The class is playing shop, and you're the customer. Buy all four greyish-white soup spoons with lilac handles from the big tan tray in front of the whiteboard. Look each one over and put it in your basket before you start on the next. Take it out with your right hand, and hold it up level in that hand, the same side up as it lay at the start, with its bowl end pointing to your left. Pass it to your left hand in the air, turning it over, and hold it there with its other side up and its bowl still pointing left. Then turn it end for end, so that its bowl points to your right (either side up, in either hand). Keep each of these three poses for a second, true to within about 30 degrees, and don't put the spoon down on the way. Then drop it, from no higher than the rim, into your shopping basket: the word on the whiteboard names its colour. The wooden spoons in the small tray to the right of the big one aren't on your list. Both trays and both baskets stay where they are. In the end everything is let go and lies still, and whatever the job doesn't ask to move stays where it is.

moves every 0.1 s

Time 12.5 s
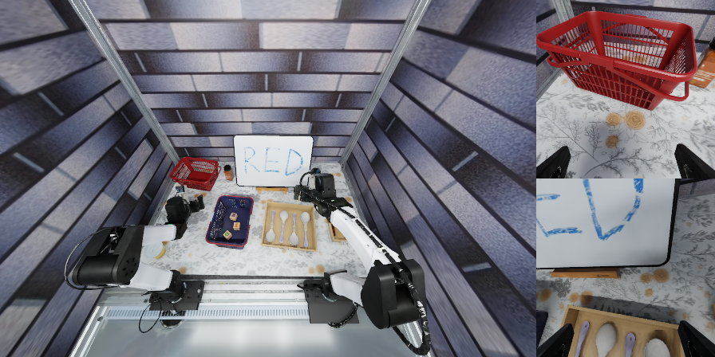C551 R542663357478563574597523509095 L397682364489538592599497513095

R496501487496499500494
R492502475492498500494
R489504462487498500485
R485504455484497500487
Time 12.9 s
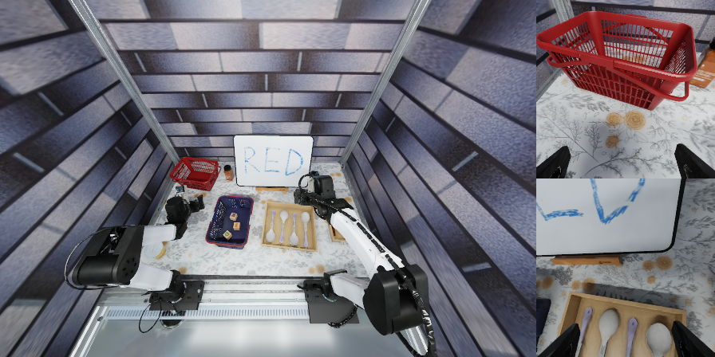C551 R540664350476570568597524510081 L397682364489538592599497513095

R487504457484498500493
R490509458481499498487
R491512458478500497488
R492517461476501495482
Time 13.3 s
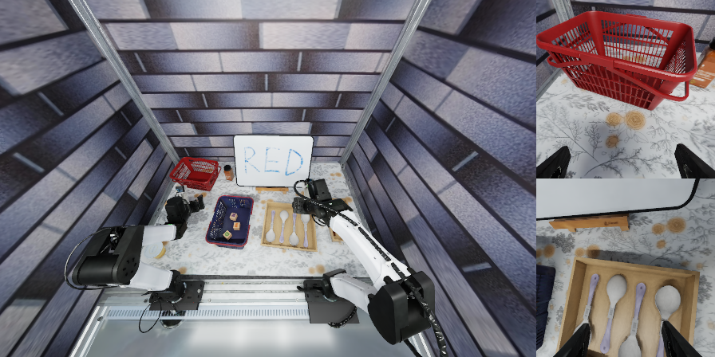C551 R535668337475581552597524509063 L397682364489538592599497513095

R494522465475503494487
R499519476481503494493
R501520480481504493487
R502517485483505493488
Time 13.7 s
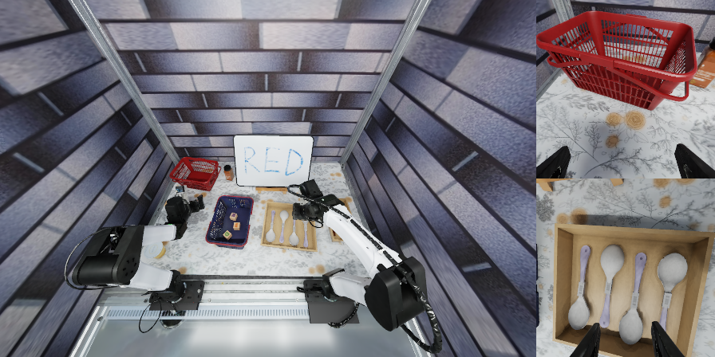C551 R533675328480592534598521502044 L397682364489538592599497513095

R500514489485504494494
R501514490486505494500
R502511492487505494500
R502509494488504494500
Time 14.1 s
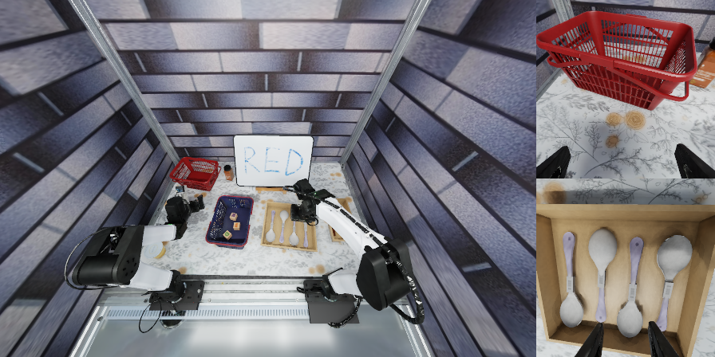C551 R533679326485596522599517497041 L397682364489538592599497513095

R502508495489503494500
R502505494492502495500
R502504494491503494500
R502504494489504493500
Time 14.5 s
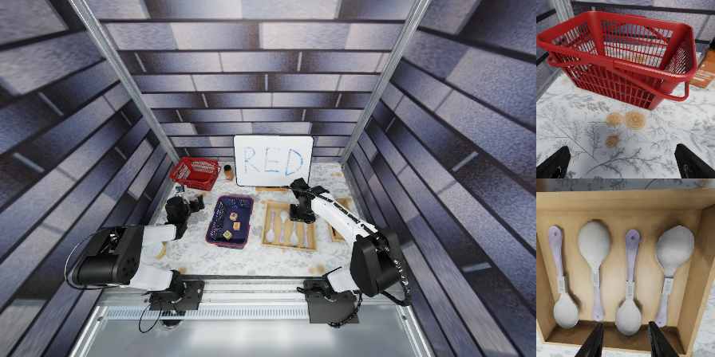C551 R533682325489599513599512492041 L397682364489538592599497513095

R502506495487504492500
R503506494488504492500
R504503492491503494500
R504499492494502495500
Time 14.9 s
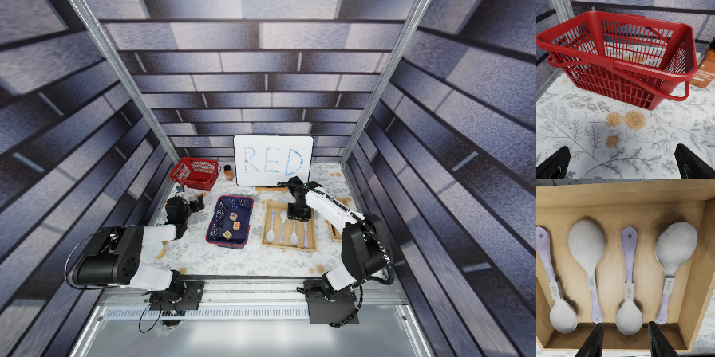C551 R533684325493600505599507488041 L397682364489538592599497513095

R504497493496501497500
R503497495497500497500
R503498495497500497500
R502499497498500497500
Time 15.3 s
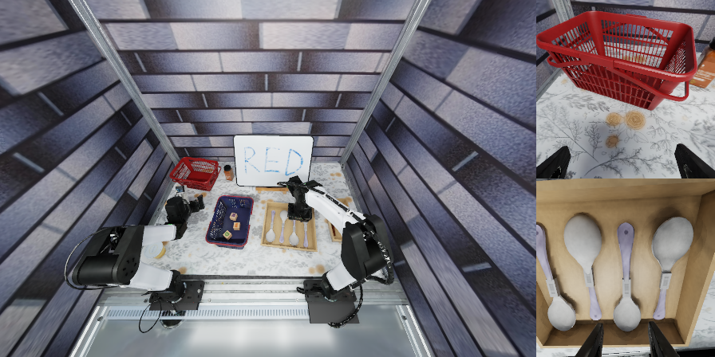C551 R533683324495600503599505487041 L397682364489538592599497513095

R501500497
R501500498
hold
hold
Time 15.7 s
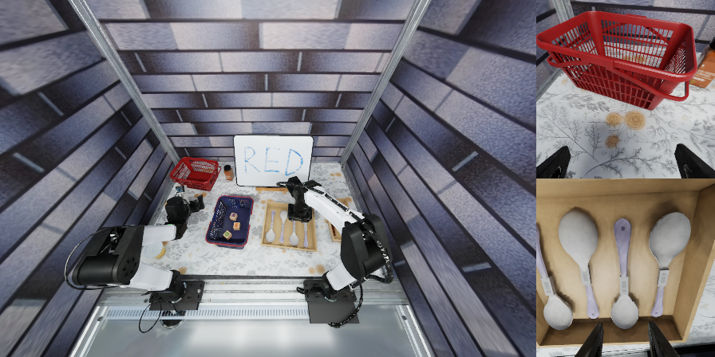C551 R534683323497600502599504487041 L397682364489538592599497513095

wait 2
R499511499
R498522497500499501500
R498533496
R498538495
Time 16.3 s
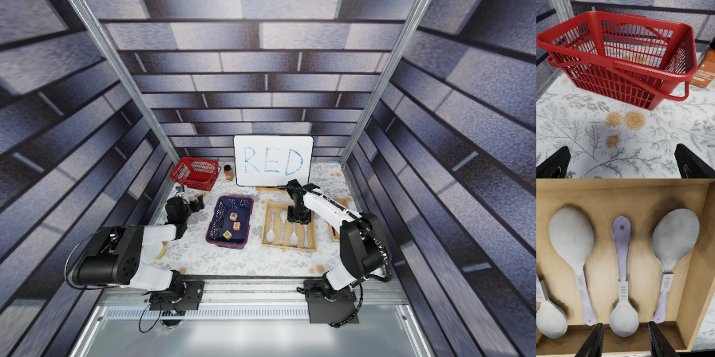C551 R534689322497600501599503488041 L397682364489538592599497513095

R497528498
R497524501502498501500
R497521502503499502500
R498522500
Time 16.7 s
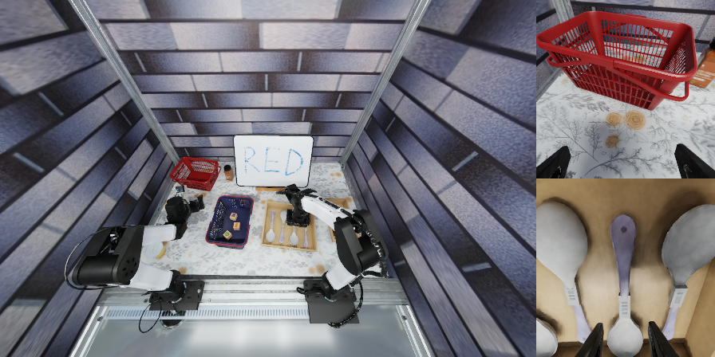C551 R533695322497600502599503488041 L397682364489538592599497513095

R499520499
R498515499
R499513499
R499513498
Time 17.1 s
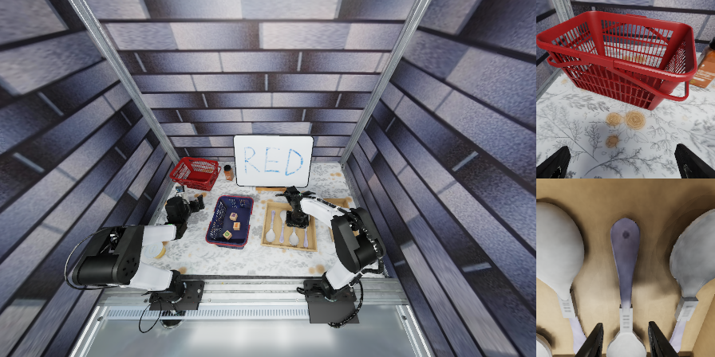C551 R533699323496600503599504488041 L397682364489538592599497513095

R500514496
R500513496
R500513496
R500512496
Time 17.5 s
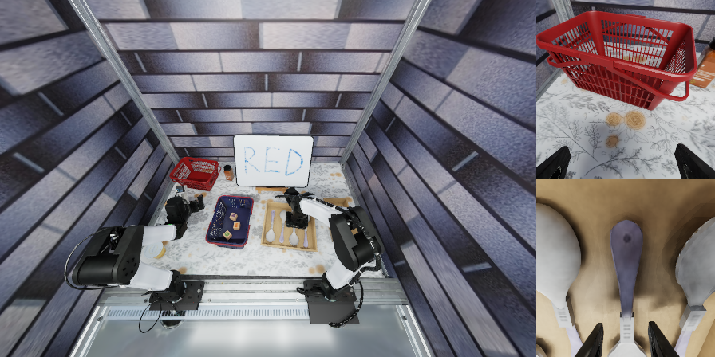C551 R533701323496600503599504488041 L397682364489538592599497513095

R500511495
R501508495
R501506495
R501506495
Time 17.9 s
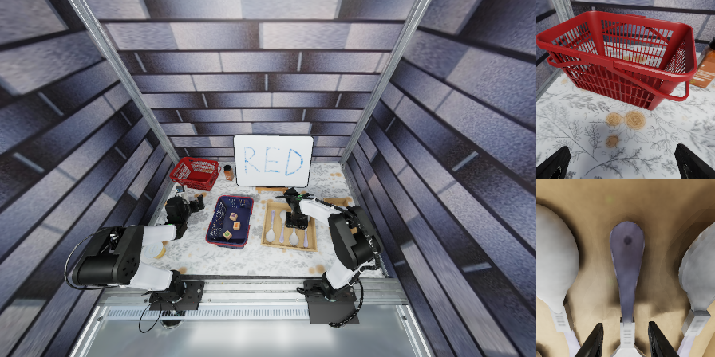C551 R533702323496600504599504488041 L397682364489538592599497513095

R501506495
R500505495
R500503497
R499501499
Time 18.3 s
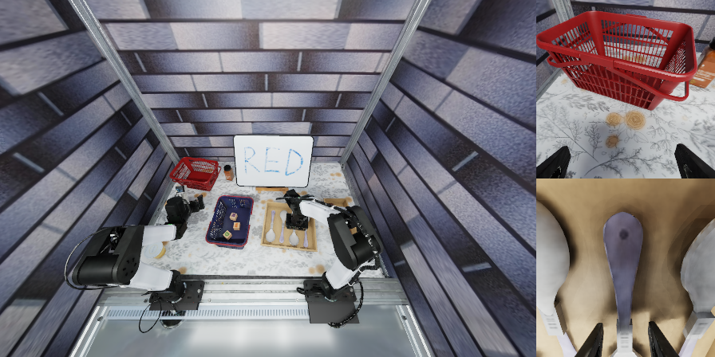C551 R533703322496600503599504488041 L397682364489538592599497513095

hold
hold
hold
R499500500499499500460
R499500500499499500460
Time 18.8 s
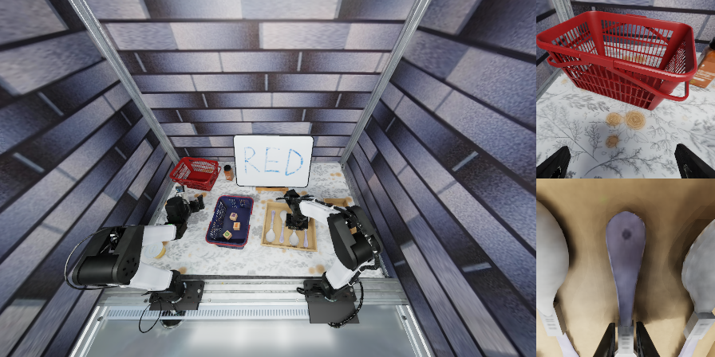C551 R533704322496600503599504488020 L397682364489538592599497513095

R499500500500499500481
R499499500500499500481
R500499500500499500481
R500490502 L500491500
R500480504 L500482500
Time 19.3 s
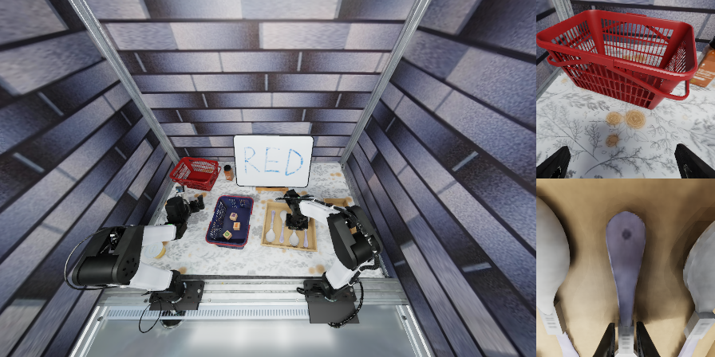C551 R533703322496600502599504489021 L397682364489539591599498513095

R499462507500501500490 L500466501
R499447509501503500490 L500453503
R500442507501507500490 L500456504
R502445502500511500490 L500471501
